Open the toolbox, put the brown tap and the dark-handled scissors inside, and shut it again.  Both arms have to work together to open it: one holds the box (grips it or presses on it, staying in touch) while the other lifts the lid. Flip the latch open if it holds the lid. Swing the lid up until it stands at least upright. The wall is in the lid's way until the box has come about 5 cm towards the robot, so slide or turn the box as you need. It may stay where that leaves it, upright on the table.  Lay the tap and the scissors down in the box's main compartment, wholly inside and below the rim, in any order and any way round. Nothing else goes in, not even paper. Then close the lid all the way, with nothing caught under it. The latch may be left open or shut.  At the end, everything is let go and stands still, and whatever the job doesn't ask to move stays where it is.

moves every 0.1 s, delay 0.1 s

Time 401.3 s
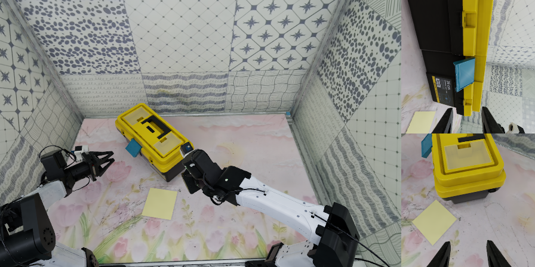C551 R488674347463572560584499553043 L412683371570526567518403519035

hold
hold
hold
hold
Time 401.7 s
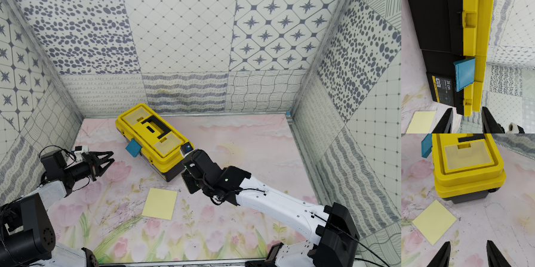C551 R488674347463572560584499553043 L412683371570526567518403519035

hold
hold
hold
hold
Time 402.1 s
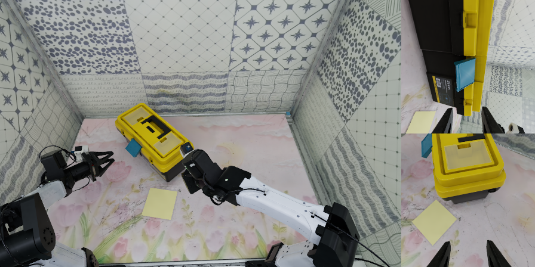C551 R488674347463572560584499553043 L411683371570526567518403519035

done
